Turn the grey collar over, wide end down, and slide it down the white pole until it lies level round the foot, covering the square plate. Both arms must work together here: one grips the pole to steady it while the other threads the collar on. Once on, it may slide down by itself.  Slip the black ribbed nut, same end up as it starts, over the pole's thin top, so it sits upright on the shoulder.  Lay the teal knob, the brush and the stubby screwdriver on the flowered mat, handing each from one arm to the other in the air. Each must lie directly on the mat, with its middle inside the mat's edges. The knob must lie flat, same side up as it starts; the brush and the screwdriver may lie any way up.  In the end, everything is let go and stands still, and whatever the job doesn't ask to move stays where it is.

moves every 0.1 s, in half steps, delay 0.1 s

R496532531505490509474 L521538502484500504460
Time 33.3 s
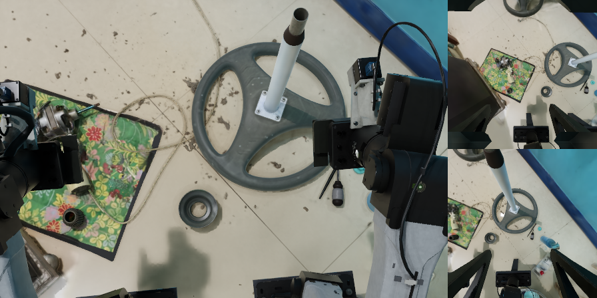C577 R546663299498585552600498509092 L431660290492587549599502511092

R492564562512482519474 L542574504469498508460
R488596580517470530487 L561610503453494517464
R480610584523460536500 L562624499448488527482
R473618583529452539500 L562626493449484540491
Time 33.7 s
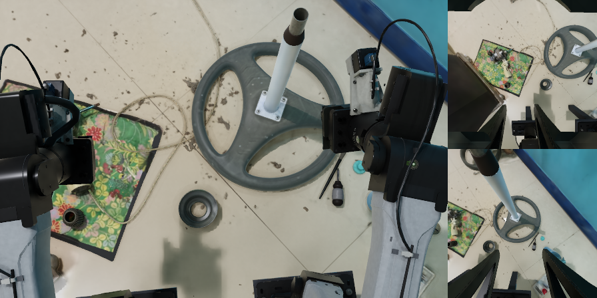C577 R548674311488580559599503515067 L441673291491594534600508505041

R468620577533448543500 L560622493453480550500
R464622567538444544500 L557618490461480558500
R463624560544442544500 L554618487467480561500
R462628544550440544500 L550616477477486563500
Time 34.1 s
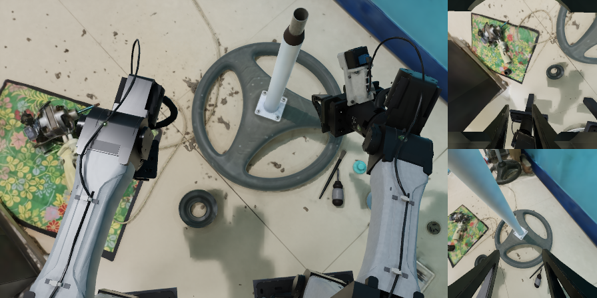C577 R548696327463562569592514537067 L456696291469595505595531498036

R462630530555440544500 L549616473484490565500
R461630512560438540500 L548614463492498565500
R462630497561436539500 L548614458497504564500
R464608479553442533500 L551612455505512561500
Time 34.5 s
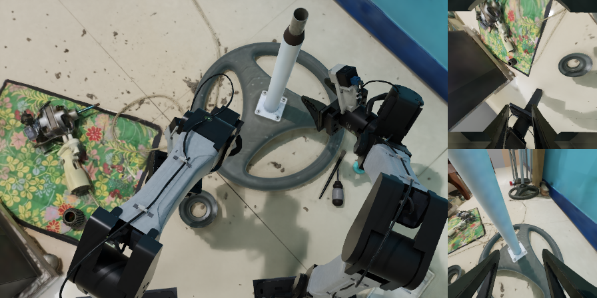C577 R546720336437529572576508564067 L467718284439579491579560488036

R466590464543450525500 L555614456512516557500
R477536470528464518500 L565612464520518547500
R486506480512476513500 L573612472526518536500
R497482494511486506500 L594608494532514519500
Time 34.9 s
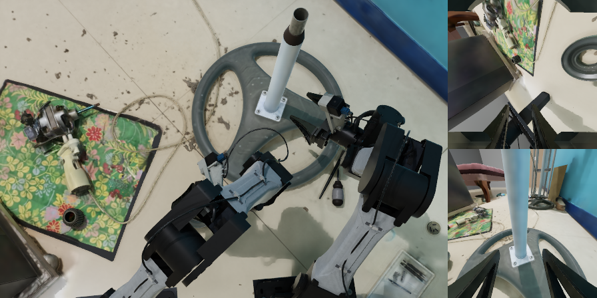C577 R542737332421508560561501579067 L478738274417556498555580477036

R503482500510492505500 L607604509535510505500
R506488500507494502500 L613600515534506493500
R504492499503496503500 L611594516530502488500
R504494499 L597578513524500485500
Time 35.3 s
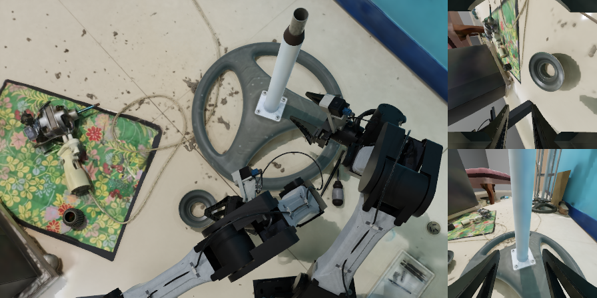C577 R541735332418505558558500582067 L496756274416552512550585484036

R501494501 L580566507520496486500
L545538501512496492500
L523520498507496496500
L507508496
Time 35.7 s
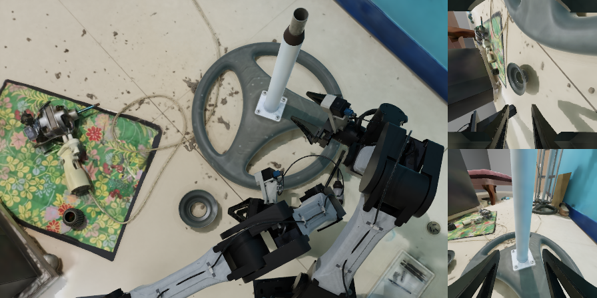C577 R542734331418504557557499582067 L507766276419557518556582491036

L506506497
L506506497
L506506497
L503504497
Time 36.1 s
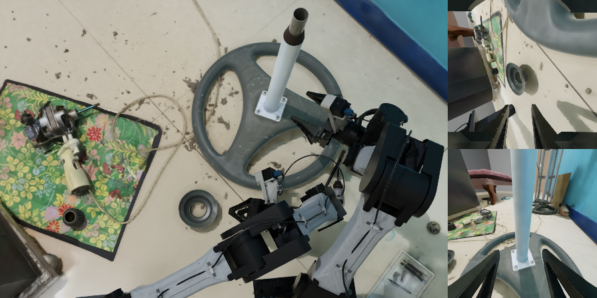C577 R542734332418504557557498582067 L508766276420557517557582493036

L500502497
hold
hold
hold
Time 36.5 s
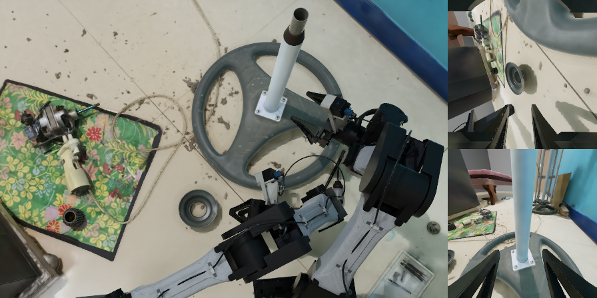C577 R542734331418504557557498582067 L508766275419557517557582494036

R478508521 L476520504
R455516540 L453540508
R442522544490502504500 L437546509
R438520539484502507500 L433534514
R455512534486506505500 L443524518
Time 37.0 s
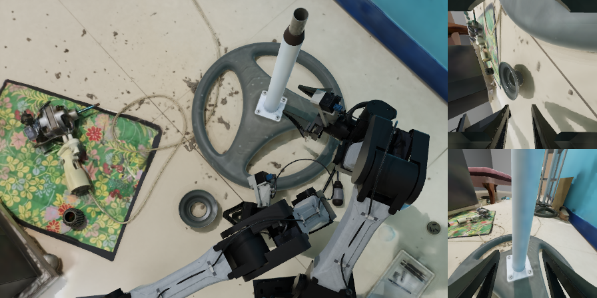C577 R536736336417502555555493583067 L503773275420558517558581494036

R465508533490508504500 L450518517
R471508527491506503500 L460514516
R474508522491506503500 L464510514
R481504515494504500500 L471504513
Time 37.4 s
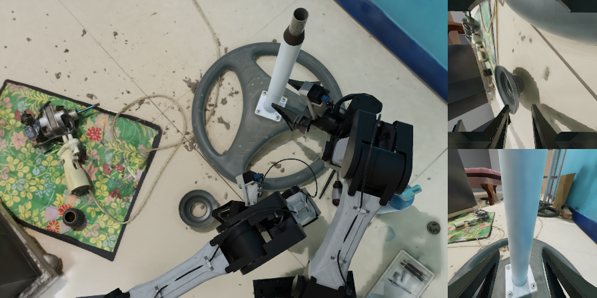C577 R531737340417503556556497583067 L497777275420558516558582494036

R486502511 L478502512
R488498508 L484500509
R490496507 L486498508
R490494507497502500492 L486498508
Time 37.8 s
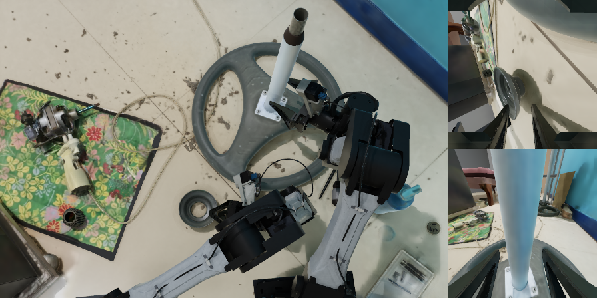C577 R530737341418503557557498582067 L495778276420557516557582494036

R490494507499502499492 L486498508
R490494507500502500483 L487498510500502503491
R490494507500502500486 L487498510500502503491
R490494507500500500460 L490498510500502503482
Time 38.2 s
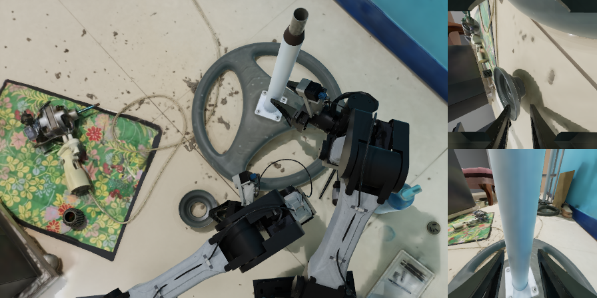C577 R529737341418503557557498582050 L495778276420557517557582494030

R491496505499500499460 L494498505501502501486
R497496506501502499466 L497498503500502500479
R498494504501502499466 L499498501500500500485
R498496504501502499466
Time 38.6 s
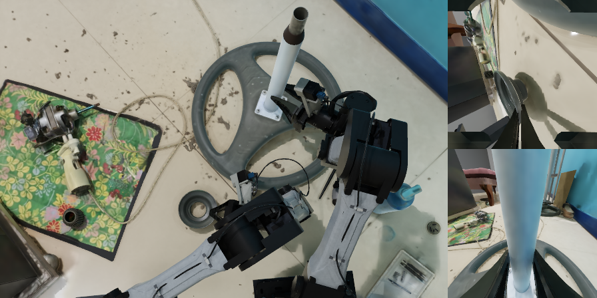C577 R529737341417503556556499583035 L493778277419556517556583493005

R498496504 L503498503
R498496504 L495448510513500488500
R498496504 L490398518523500478496
R500496503 L478356535548496455496
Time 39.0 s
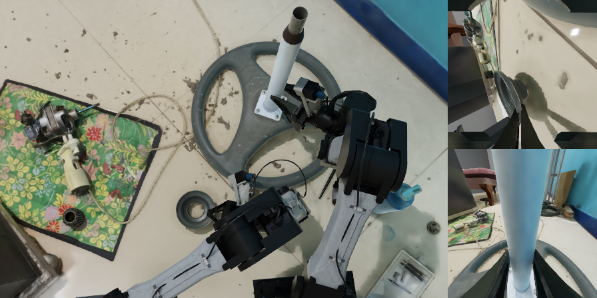C577 R528737342418504557557499582035 L491776276420557518557582494005

R500496503 L477342557573496434496
R501496501 L471342560583492430496
R501496501 L469350554584490435496
R501496501 L495352559581488435496
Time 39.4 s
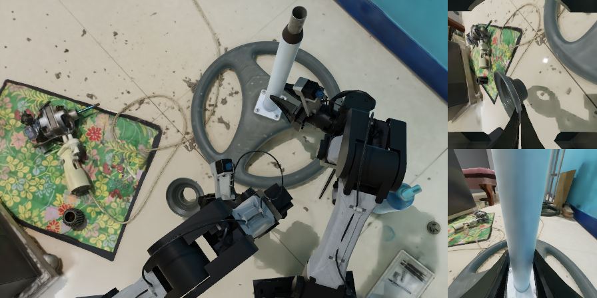C577 R528737342418504557557499582035 L486751283445573541583551522005

R501496501 L516346567578486432496
R501496499 L543336575572488427496
R503496500 L553332574563490427496
L555330567555494427496
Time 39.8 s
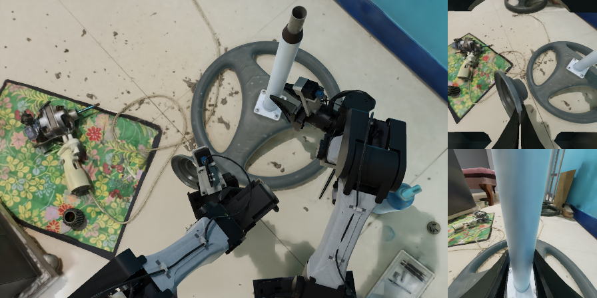C577 R528737342418504557557499582035 L490725293472567569592497539005

L555328561549498426496
L554318554548504422496
L555306550548508417496
L547292541552514412496
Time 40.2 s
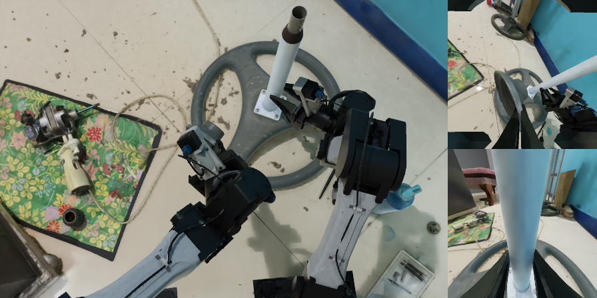C577 R528737342418504557557499582035 L495703302491552585583456535005

L537286534555520410496
L526288522558528413496
L521294511559534414496
L528310509560544421496
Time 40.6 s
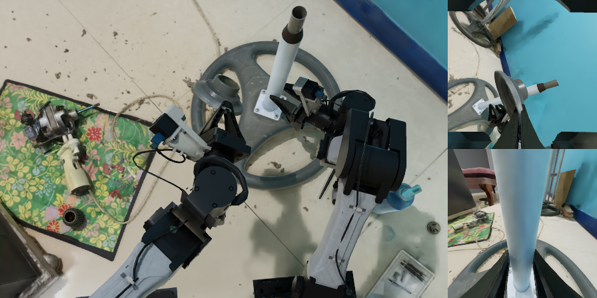C577 R528737342418504557557499582035 L498666310515512598544410504005

L536324512562550425496
L571366546557562432496
L607400581553572439496
L626472599540572454496
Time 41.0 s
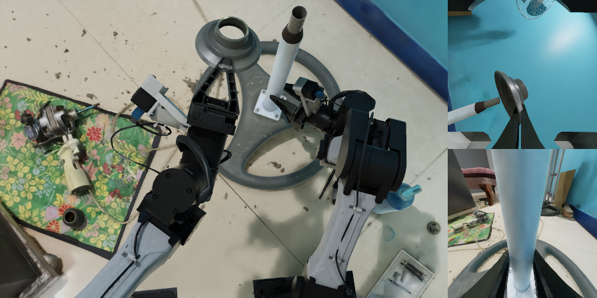C577 R528737342418504557557499582035 L499639317525463589498408462005

L629524596528568468496
L603556560516552485496
L577558526510536493496
L545520499509522497496
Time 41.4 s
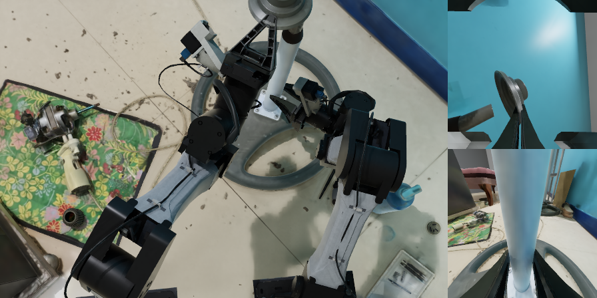C577 R528737342418504557557499582035 L515648335538447576472415454005

L529488490509516497496
L522470485511512498496
L520470484511512498496
L520474486510510499496
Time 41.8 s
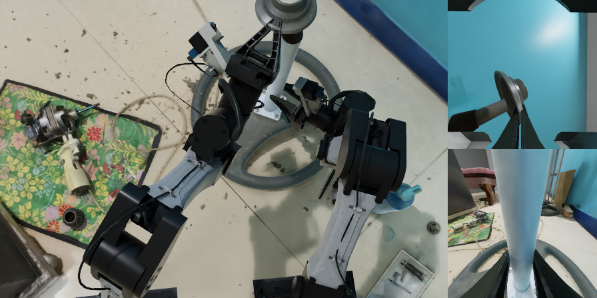C577 R528737342418504557557499582035 L517652336539446575470416455005

L520476486508510500496
L516482491506508500496
L513492493504506502496
L510496493
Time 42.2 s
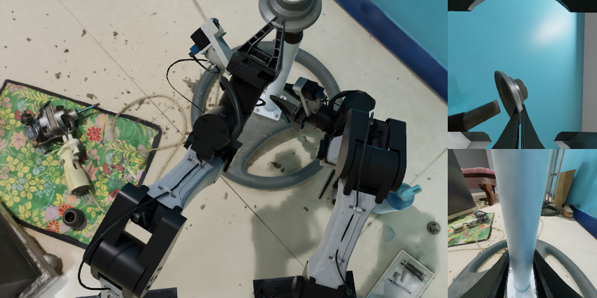C577 R528737342418504557557499582035 L518649336541444572468417454005

L507500496
L504502499
hold
hold
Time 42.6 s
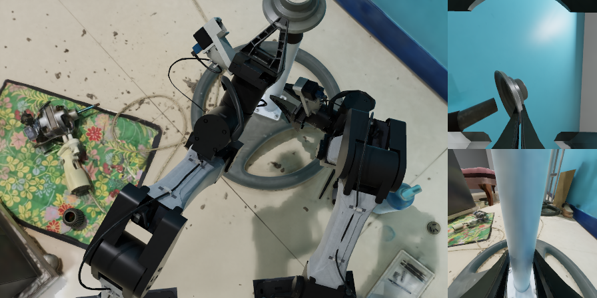C577 R528737342418504557557499582035 L519648335543443570468418453005

hold
L513520499503496503496
L527536497505492509496
L527556499500492511496
L513564505493492513496
L497560508488492511496
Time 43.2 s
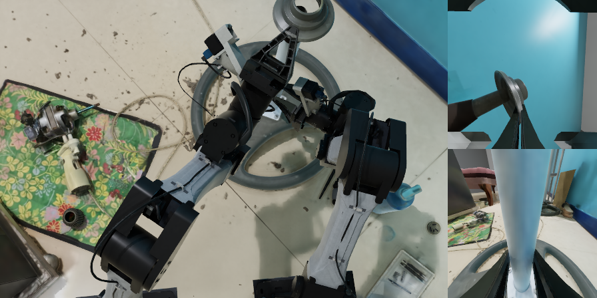C577 R528737342418504557557499582035 L524654334545444569470417452005

L491568508486492511496
L493582510483492514496
L493588510481492512496
L495598513478494515496
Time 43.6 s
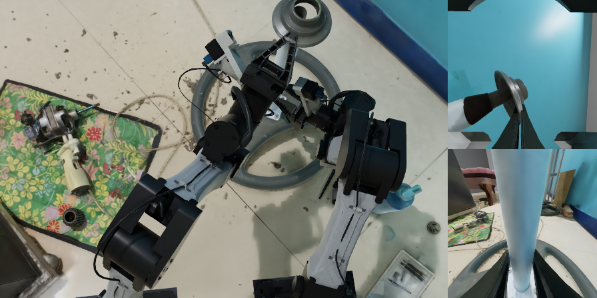C577 R528737342418504557557499582035 L524659334546448572473415455005

L495588510480494514496
L496572504484496512496
L496568504484496512496
R497500497 L494560503486496511496
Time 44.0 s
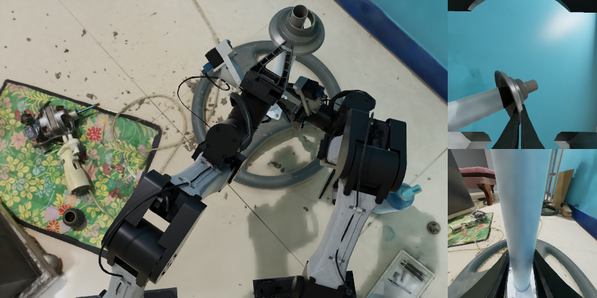C577 R528737342419504558558499581035 L524668335547454575477411460005

R497500497 L494554503487496510496
R497500497 L494548500490496510496
R497500497 L493542498491496508496
R497500497 L492538497490496510496
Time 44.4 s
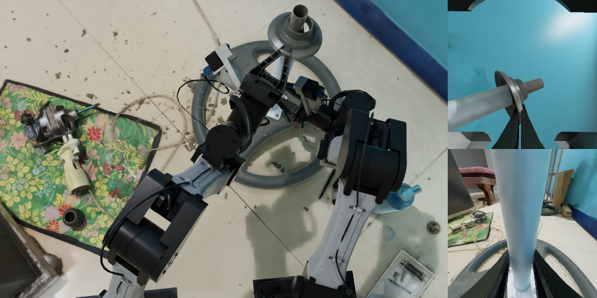C577 R528737342419504558558499581035 L524671335547456577478410462005

R497500497 L492532497491496508496
L490526495493496507496
L490520495494496505496
L490518495494498505496
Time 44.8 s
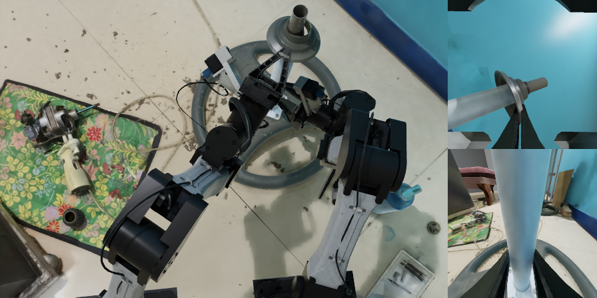C577 R528737342419504558558499581035 L524673335548459578480409464005

L490516495494496505496
L490514495494496505496
L490514495494496505496
L490514495494498505496
L493510496496498504496
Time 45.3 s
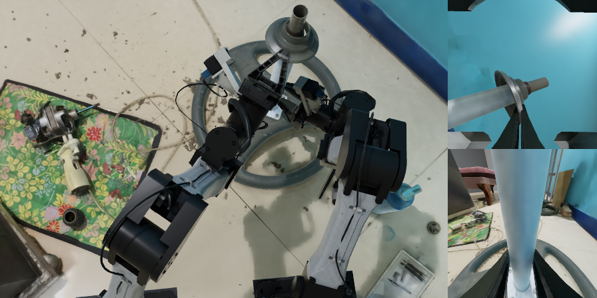C577 R528737342419504558558499581035 L523674334548460578481408465005

L497504497
L499492499
L499490499
L499490499
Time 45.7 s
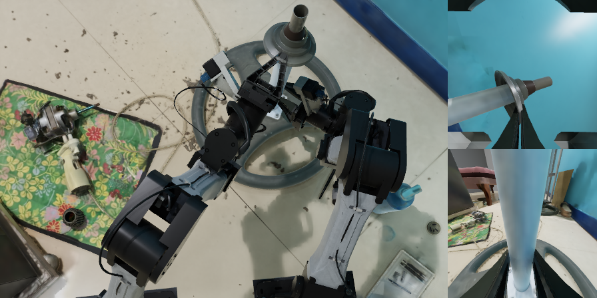C577 R528737342419504559559499581035 L523676334548463579483407467005

L499492499
L499492499
L499492499
L499492499
L499494499
hold
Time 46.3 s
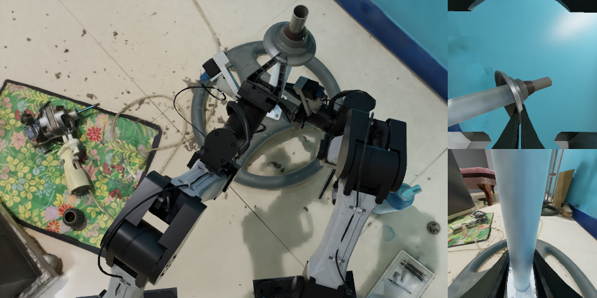C577 R528737342419504558558499582035 L523676334548463579483407467005

hold
hold
R501502499500500500528
R503500500500500500528
R539498474497500500523
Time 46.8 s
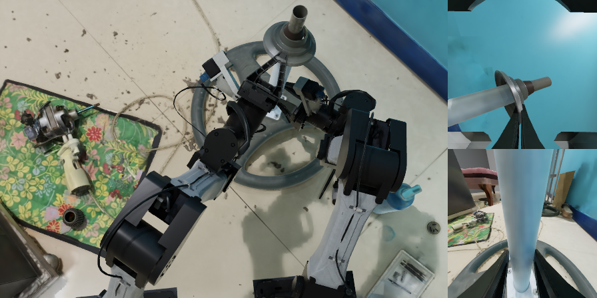C577 R528736342418503557557498582038 L523676334548463579483407467005

R578510454487508501500
R618514436483514497500 L500504500499502501518
R634520426480516491500 L500508500497502503518
R610542454474524470500 L497516494496502504513
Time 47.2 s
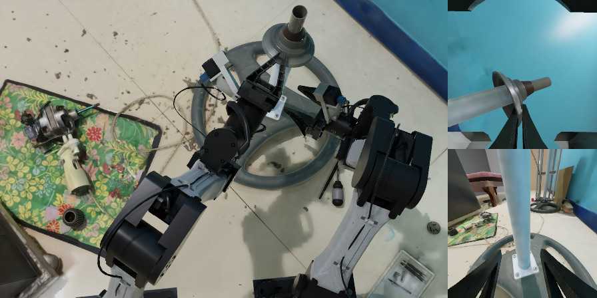C577 R537735336417505556556506583062 L522676334548462580483407467008

R592560493478528444500 L495524491493502504500
R583590504455532432500 L485536476488502508500
R591616489428542436500 L477542464484502509500
R607622465416548437500 L456568459474492516500
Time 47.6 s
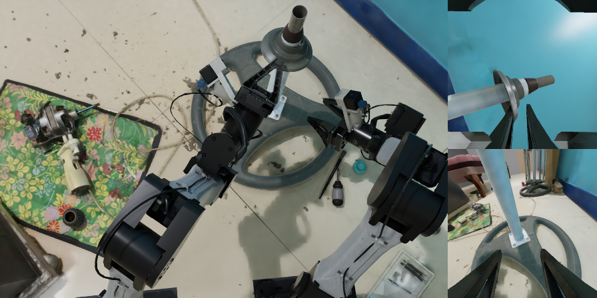C577 R552738331426524562566515573062 L521679332548466581485406470021

R622620446410552436500 L442590461464482520500
R628610429406552435500 L420614471457468524540
R631600418403550432500 L404622480455456528540
R633588402403550432500 L393622483457448530532
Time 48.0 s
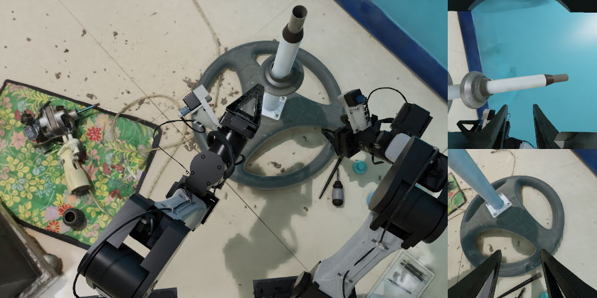C577 R565754326452570554584519550062 L511694323544491589500400491051

R636580391404548431500 L385618482459444530514
R624566389414544435500 L379614477462442533507
R611560387421538442500 L376614471462442536500
R575554405439530461500 L372610466464442537500
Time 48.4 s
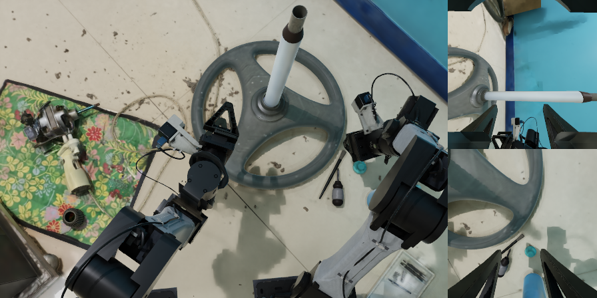C577 R580761319481593532594508532062 L497711319523518596516402514073

R548548422454522475500 L371606462464442537500
R526542437466516485500 L368602456465442539500
R517538445472514491500 L366600451465442539500
R511538448475512494500 L362600444465444541500
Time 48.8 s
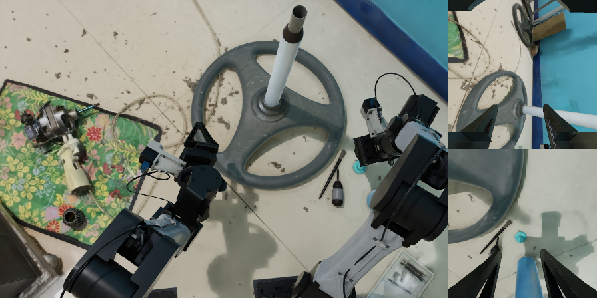C577 R588763313497598518597498524062 L479730310489543590531416544073

R509538448475512496500 L355606436463444546500
R507530455479510495500 L352604428462444547500
R508518471486506494500 L354596421462446550500
R506506486493504496500 L355584419465446550500
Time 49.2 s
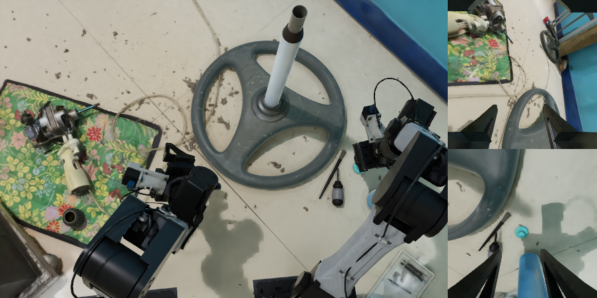C577 R589767309499599510598499520062 L461745300457555572536438570073

R500504489 L359574421466448551500
R497504491 L364564420467448550500
R497504494 L367560417467450550500
R496504496 L371554413467452550500
